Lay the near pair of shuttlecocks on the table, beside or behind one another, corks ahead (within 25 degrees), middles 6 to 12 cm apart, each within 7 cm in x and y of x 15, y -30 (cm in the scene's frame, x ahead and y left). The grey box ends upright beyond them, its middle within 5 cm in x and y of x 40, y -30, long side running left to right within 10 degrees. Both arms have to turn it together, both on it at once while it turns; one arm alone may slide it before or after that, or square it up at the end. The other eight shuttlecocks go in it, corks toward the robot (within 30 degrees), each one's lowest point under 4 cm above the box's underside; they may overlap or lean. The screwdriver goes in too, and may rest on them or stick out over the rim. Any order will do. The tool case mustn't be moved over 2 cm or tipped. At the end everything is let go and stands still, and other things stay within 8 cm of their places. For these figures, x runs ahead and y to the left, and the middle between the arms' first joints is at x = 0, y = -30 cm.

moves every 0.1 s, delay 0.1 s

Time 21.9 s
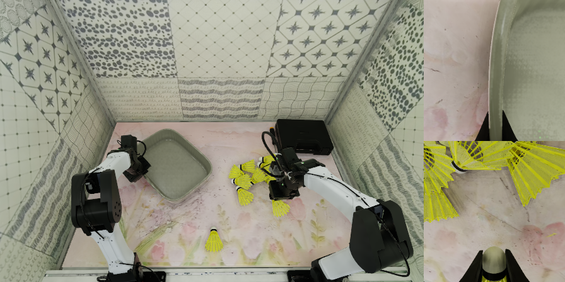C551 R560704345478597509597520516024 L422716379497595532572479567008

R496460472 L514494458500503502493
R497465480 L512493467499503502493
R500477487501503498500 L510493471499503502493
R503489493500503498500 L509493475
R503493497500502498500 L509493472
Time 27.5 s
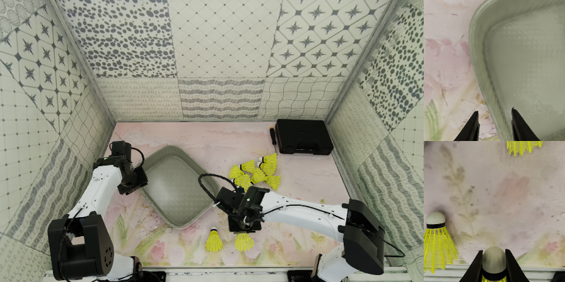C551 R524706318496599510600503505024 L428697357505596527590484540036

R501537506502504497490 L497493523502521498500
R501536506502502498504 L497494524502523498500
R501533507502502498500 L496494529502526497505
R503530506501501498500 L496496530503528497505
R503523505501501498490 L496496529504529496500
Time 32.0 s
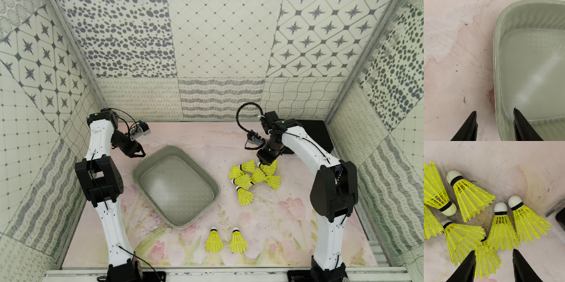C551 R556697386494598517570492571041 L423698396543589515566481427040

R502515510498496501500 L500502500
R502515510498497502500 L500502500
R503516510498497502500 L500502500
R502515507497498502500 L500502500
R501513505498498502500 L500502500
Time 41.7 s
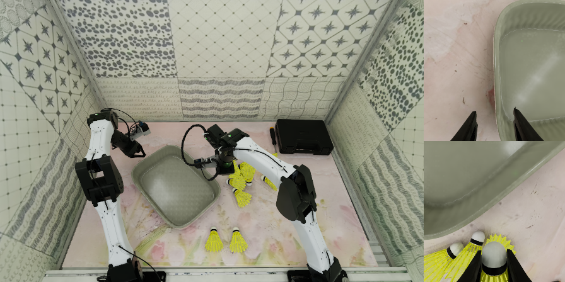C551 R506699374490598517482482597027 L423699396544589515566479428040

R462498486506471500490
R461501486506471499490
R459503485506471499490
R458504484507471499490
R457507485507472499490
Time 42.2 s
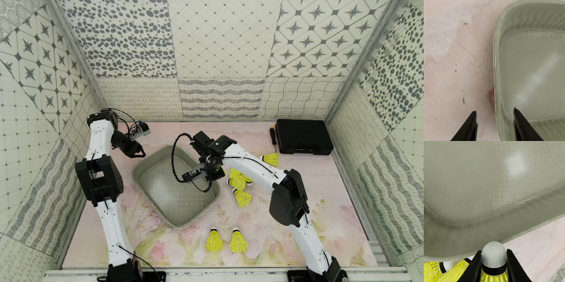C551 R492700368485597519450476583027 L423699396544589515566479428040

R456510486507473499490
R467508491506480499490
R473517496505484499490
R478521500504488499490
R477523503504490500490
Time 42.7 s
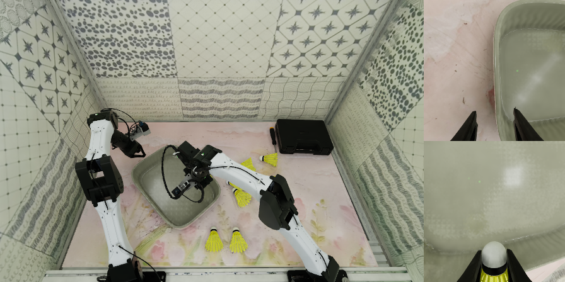C551 R480706365481596519431473567027 L423699396544589515566479428040

R482517501503493500490
R487516501502496500490
R489511502503497501490
R489509504503498502490
R491510504502498501490
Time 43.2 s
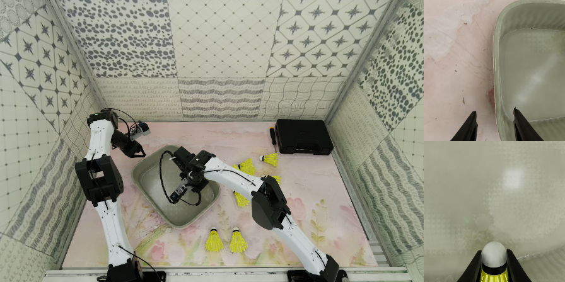C551 R476713366480596520428472563027 L423699396544589515566479428040

R494511501
R494510501
R494508501
R494507502
R494505501
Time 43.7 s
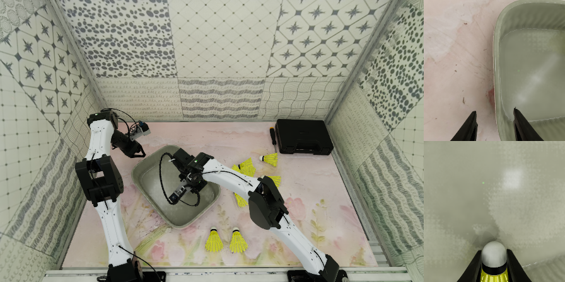C551 R475717366481596519427473563027 L423699396544589515566479428040

R495505501
R495507501
R496507501501499500514
R496507500501499500511
R497506500501499500508
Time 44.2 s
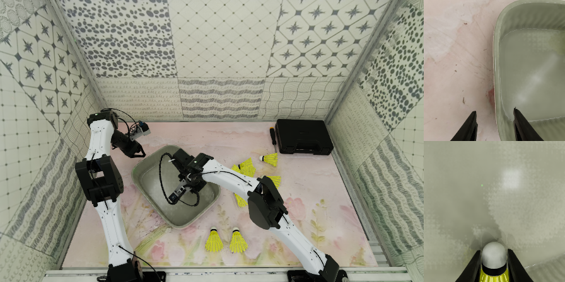C551 R474718367480596520427472563038 L423699396544589515566479428040

R498505499
R499505498
R499505498
R500505497
R500505497
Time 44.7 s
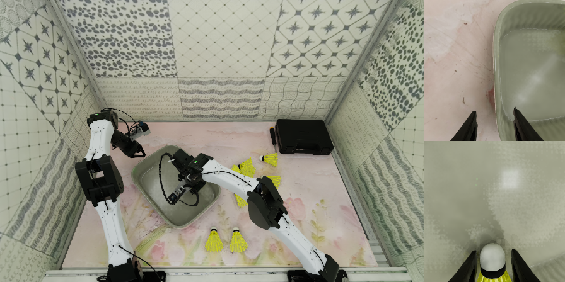C551 R473718368479595521427470562038 L423699396544589515566479428040

R500505497
R500505497
R500505497
R500505497
R500505497
R500505497
R500505497
R500505497
R500505497
R500505497
R500505497
R500505497
R500505497
R500505497
R500505497
R500505497
R500505497
R504491494
R507476491
R510466488500500500500
R514453486500502501500
R517439486501505503500
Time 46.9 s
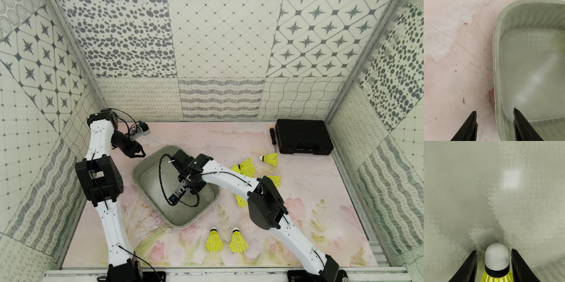C551 R476717365482596519426474562038 L423699396544589515566479428040

R516429489502508506500
R513438493503508506500
R522449494501510505500 L507494497500501500500
R534462494499512503500 L513487494501502500500
R543465494498513502500 L520481491501503501500
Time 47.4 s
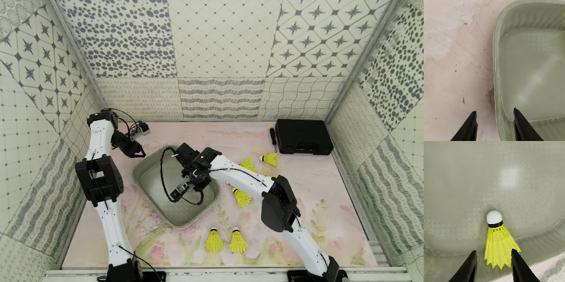C551 R481702361480596520431472567038 L423699395544589515566479428040

R534464499500512504500 L517480490
R535464505502513505500 L529478490502504501500
R539470505501515505500 L538480489503504502500
R546476504500516505500 L546484488503504502500
R535476506501514505500 L537486493504503502500
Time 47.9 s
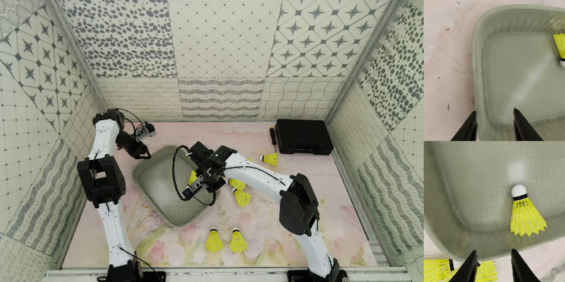C551 R498698358485597518441476577038 L434697391545589509562476425040

R534474507502514506500 L535486497505503503500
R534474506503515507500 L534488497506503503500
R543477503501516506500 L538490493505503503500
R535476505502514506500 L531489495505502503500
R533476506502515507500 L534487496506503504500
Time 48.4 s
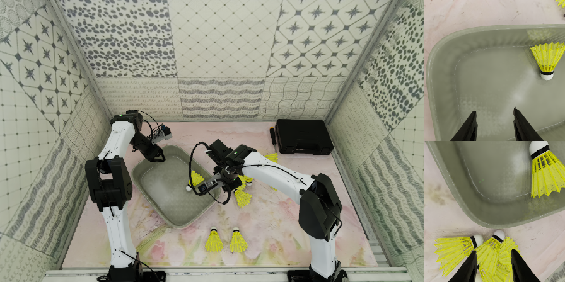C551 R513696359488597519454477586038 L450696387546589507557476422040

R535479503502516506500 L534488497506503504500
R542481501501517506500 L539490494505503504500
R534480503502515506500 L532490495505503503500
R534479504502515506500 L533490494505503503500
R534480502502515506500 L533489495506503503500
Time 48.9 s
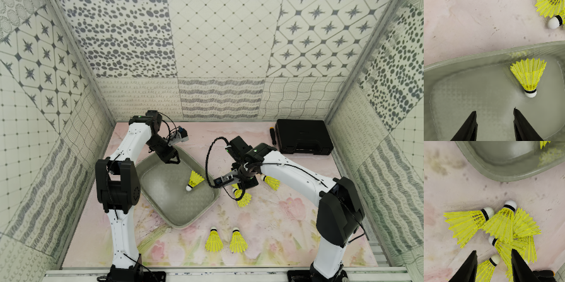C551 R528695360490597521470477593038 L465696385545589505553478418040

R541482500501517506500 L538489494506503503500
R534482501501515506500 L531489495506503503500
R533481501502515506500 L533489494506503503500
R535483499501515505500 L533489494506503503500
R542485497500516505500 L538489493506503503500
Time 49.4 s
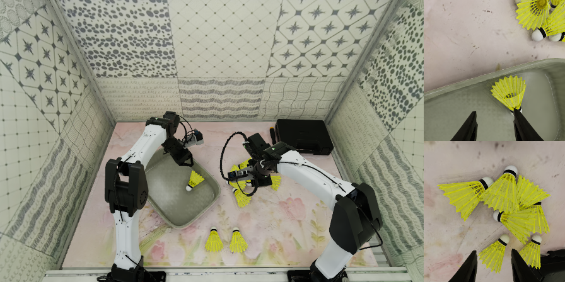C551 R542693361492597521487478597038 L478697382544590503548480415040

R535484499501514505500 L532489495506503502500
R534484498502514505500 L534489496506503502496
R535485497501514505500 L534489498506502502500
R541486496501515505500 L540489498506503502500
R534485498501513504500 L533493499505502502500
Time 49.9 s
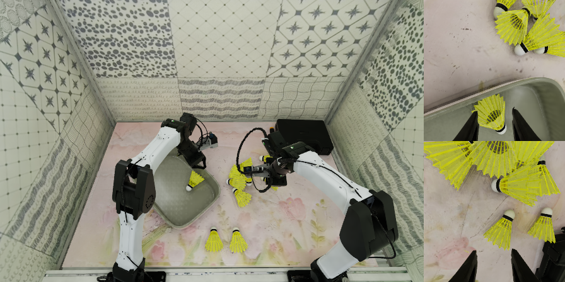C551 R559692362495597522506478597038 L493694378543590503543482412037

R533486496501512504500 L535499497503503502500
R534486495501512504500 L535504497502502503500
R541486494501514504500 L540504497502503503500
R534486495502511504500 L533502496502502503500
R533487495501510503500 L534502494502502503500
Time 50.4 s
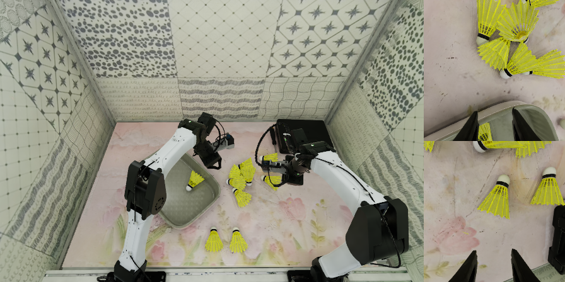C551 R575691362498597522524479595038 L509694376543590502537484409037

R534488495501509503500 L534502494502502503500
R539488495500510503500 L537503495502502503500
R532488495501508503500 L532505494502502503500
R525490496501505503500 L527509494501501503500
R519492498501503503500 L520510496501500503500
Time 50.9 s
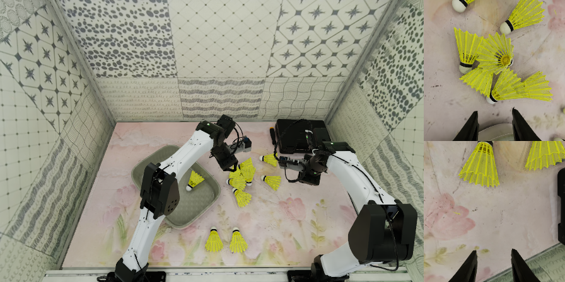C551 R588691361500598520536481591038 L522695373543590500533484407037

R518493499502503503500 L518510499502499503500
R515494499501503502500 L516509499502500503500
R512495500501503502500 L515507499503500502500
R509496500501502502500 L513506500503500502500
R509496501501502502500 L511505501503500502500
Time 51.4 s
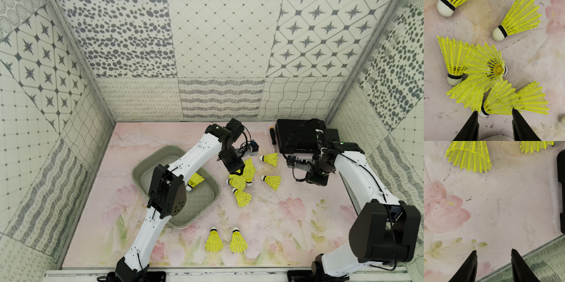C551 R595691361500598520540482590038 L527697371541591499533484407037

R508496501502502503500 L512505502503500501500
R508496501502502503500 L512506501
R508496501502502502500 L511506500
R506496501 L510504501503501502500
R503496501 L507503501503500502500
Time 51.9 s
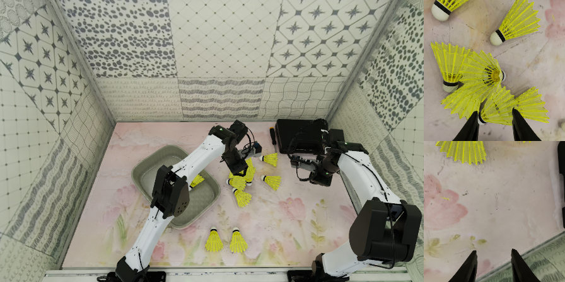C551 R598692361500598520542482589038 L531699371542591499532484407037

R501496501 L504502501503500502500
R501495500 L502503500
R501495500 L502503500
R500495500 L502503500
R500495500 L502502500
R501495500 L502503500
R501495500 L502502500
R500495500 L502502500
R500495500 L502502500
R501495500 L502502500
R501495500 L503502500
R500495500 L503502500
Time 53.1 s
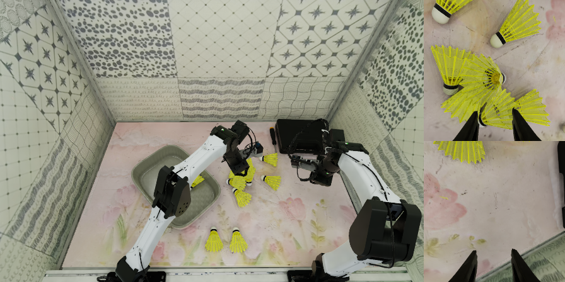C551 R598692361500598520542482589038 L531699371541591500532486407037

R500495500 L502502500
R501495500 L501501502
R501495500 L501502502
R500495500 L501502502
R500495500 L501501502
R501495500 L501501502
R501495500 L501501502
R500495500 L501501502
R500495500 L501501502
R500495500 L501501501
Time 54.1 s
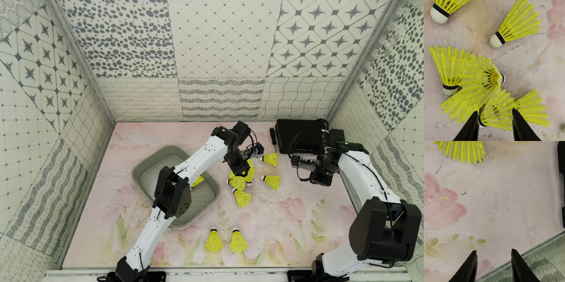C551 R598692361500598520542482589038 L531699371540592501532487406037

R501495500 L501501501
R501495500 L502501501
R500495500
R500495500
R500495500
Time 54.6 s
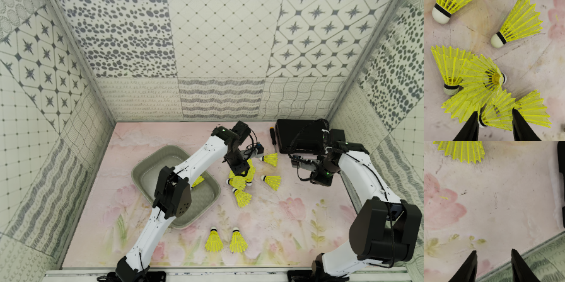C551 R598692361500598520542482589038 L531699371540592501533487406037

R500495500 L499495500500493502500
R500495500 L496490500500485504500
R500495500 L496486498500478505500
R500495500 L496482496501475506500
R500495500 L498481493501473505500
R500495501 L499479491503472505500
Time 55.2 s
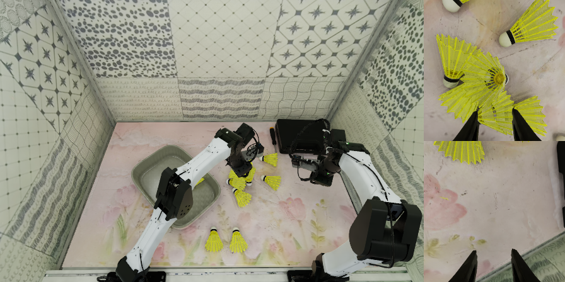C551 R598692361499598520543482589038 L532700370532595508553489416037

R500495501 L499478491504470503500
R500495501 L499477493505470502500
R500495501 L500477496507469501500
R500495501 L501478499508469500500
R500495501 L501480498509469500500
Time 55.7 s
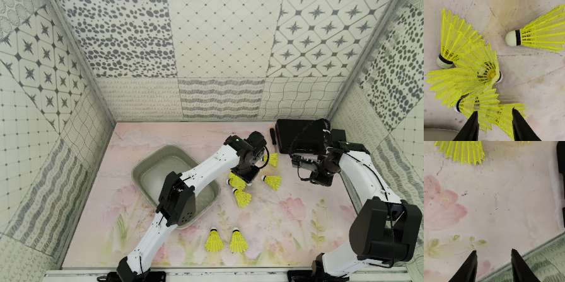C551 R598692361499598520543482589038 L534700365520596518578495437037

R501495501 L501481498509469499500
R500496501 L501481498510469498500
R500497501 L501481499511469497500
R500498501 L500482499511469497500
L501481499512469496500
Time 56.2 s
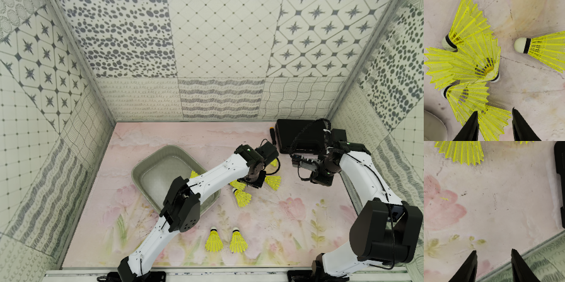C551 R598691361499598521543482589038 L537701361510595530594501466037

L501482499512470496500
L501485500512472496500
L499486502510477497500
L497491502509480498500
L496496502508482499500
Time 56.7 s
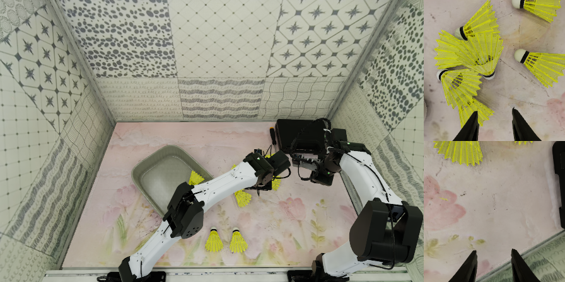C551 R598691361499598521543481588038 L541697359506590542600497494037

L496500500507483501500
L497502498506484501500
L496501499505488502500
L493500501504492502500
L492497504504495503500
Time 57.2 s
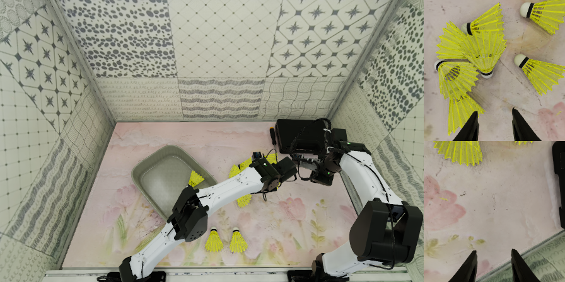C551 R598691361499598522543481588038 L543699357501588547599495509037

L491496505503497503500
L492496504503498503500
L492497504502498503500
L492497504502498503500
L492497504502498503500
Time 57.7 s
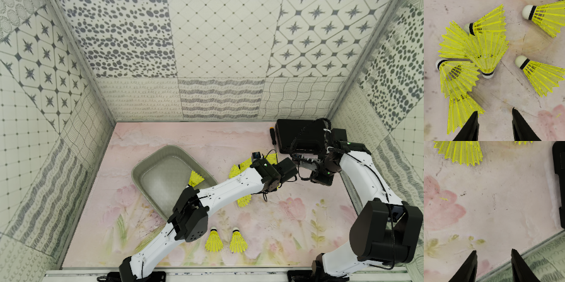C551 R598691361499598521543481588038 L543698357500588548599494510037

L492497504502499503500
L492497504502499503500
L492497504502499503500
L492497504502499503500
L492497504502499503500
L492497504502499503500
L493497503502499503500
L493497502501499503500
L495498501
